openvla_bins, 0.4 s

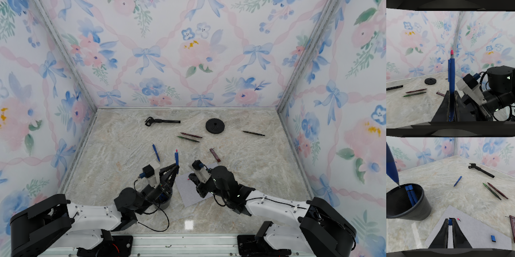R -5 201 813, -74 -13 67, 59 -61 53, 8. L -65 142 714, 68 -68 27, 68 44 -59, 9. Camera 888, 1 -63 -78

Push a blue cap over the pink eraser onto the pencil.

138 83 76 116 127 127 0 128 128 128 128 128 128 0
